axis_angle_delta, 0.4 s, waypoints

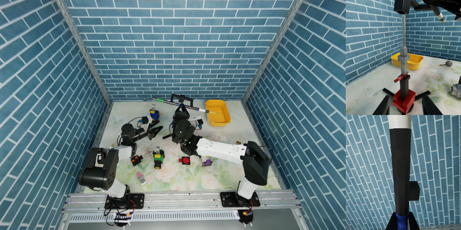R 367 4 344, 99 -13 9, 11 22 -97, 14. L 353 126 206, 49 -87 2, -87 -49 0, 42. Camera -127 61 877, 64 -2 -77, -2 -100 1

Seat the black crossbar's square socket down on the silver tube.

right position: 0.2 0.6 -7.4; rotation: -0.84 0.55 0.03 14.6; gripper: 0.0
left position: -0.1 0.0 0.0; rotation: -0.90 0.42 0.13 0.2; gripper: 4.3
